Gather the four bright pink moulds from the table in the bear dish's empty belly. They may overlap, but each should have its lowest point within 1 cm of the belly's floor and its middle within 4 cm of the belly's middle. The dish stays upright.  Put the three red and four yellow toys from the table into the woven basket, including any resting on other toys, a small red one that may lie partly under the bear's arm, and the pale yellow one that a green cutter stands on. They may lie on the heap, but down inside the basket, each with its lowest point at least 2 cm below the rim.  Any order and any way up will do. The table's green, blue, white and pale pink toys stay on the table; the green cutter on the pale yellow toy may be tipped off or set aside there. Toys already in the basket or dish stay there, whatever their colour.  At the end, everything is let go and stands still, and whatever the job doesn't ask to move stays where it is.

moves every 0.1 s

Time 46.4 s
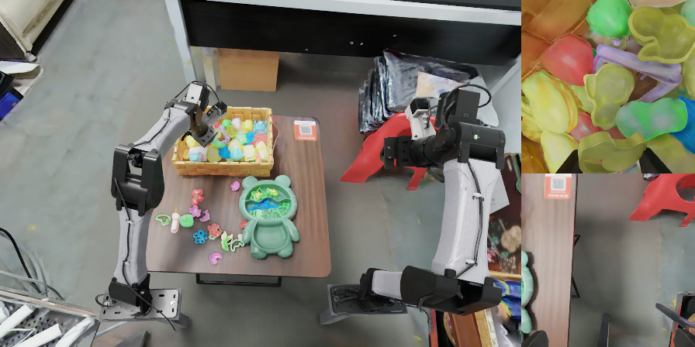C560 R587653352500587548600500500092 L459718411509593536574518435042

L500500503
L500500503
L500500502
L500500502
L500499502
L500499502
L500500502
L500499502
L500500502
L500500502
L500499502501500500514
L500500502501500500512
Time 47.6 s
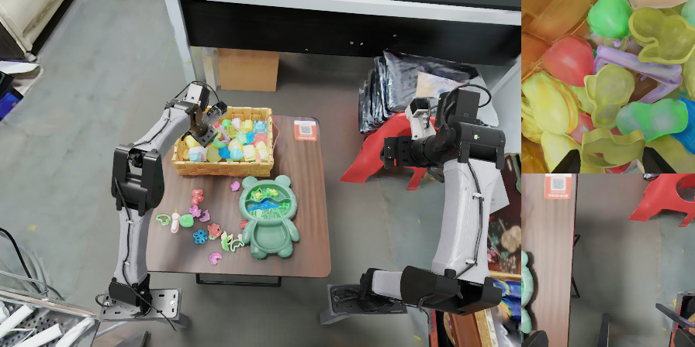C560 R587653352500587548600500500092 L460719411509593536574518435050

L500500502501500500507
hold
hold
hold
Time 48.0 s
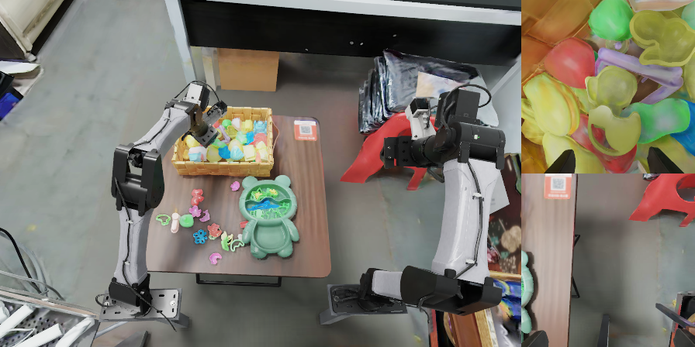C560 R587653352500587548600500500092 L460718412509593537574518435054

L500492500
L499483500
L500464491498497499500
L500445481496493498500
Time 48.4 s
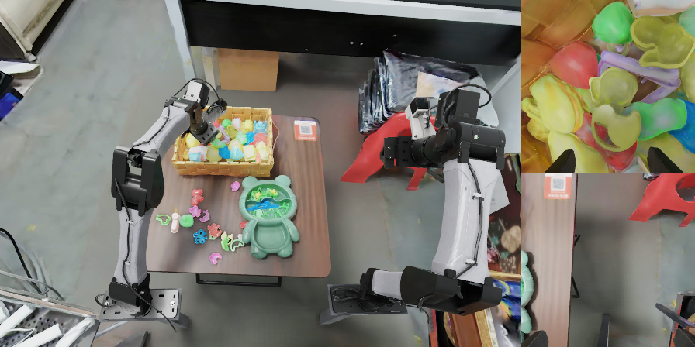C560 R587653352500587548600500500092 L460715412509593536574518435054

L500444454491483496500
L501447428486473493500
L500454407483465493500
L503461399483461493500
